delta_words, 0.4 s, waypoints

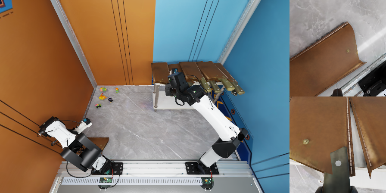R 156 532 522, -6 57 82, 100 0 8, 32. L -381 743 276, 32 93 17, 80 -17 -57, 0. Camera 891, -1 77 64, 100 1 0

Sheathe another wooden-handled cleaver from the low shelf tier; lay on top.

R right 10 down 20 away 1 tipnear 5 cw 1 tipright 3 close 32
